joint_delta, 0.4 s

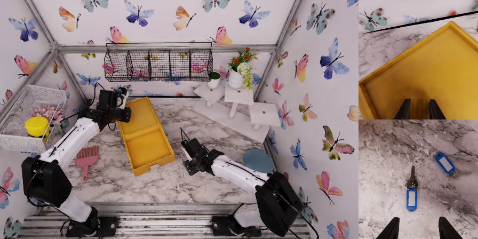R joints 40 79 46 -33 7 4, 250 -128 83, 39 17 -91, 52 -85 6, 47. L joints -16 95 84 -33 -1 -1, 451 188 237, 70 -17 -69, -24 -97 -1, 21. Camera -117 -62 893, 62 0 -78, 0 -100 0

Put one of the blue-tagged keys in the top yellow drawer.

R492566465598465512499 L502509486466505502499
